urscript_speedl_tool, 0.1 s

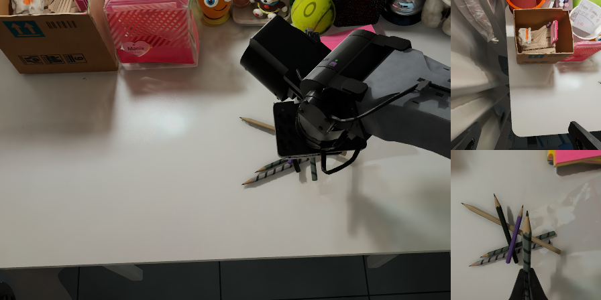R 75 635 252, -1 98 19, 100 0 7, 6. L -352 400 280, 3 88 47, 100 -1 -3, 95. Camera 709, -6 93 35, 100 6 0

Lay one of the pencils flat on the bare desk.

speedl(in_tool([0.000, -0.153, -0.006, 0.00, -0.10, 0.07]), a=5) # right
rq_move(255) # right
speedl(in_tool([0.000, 0.000, 0.000, 0.00, 0.00, 0.00]), a=5) # left
rq_move(0) # left
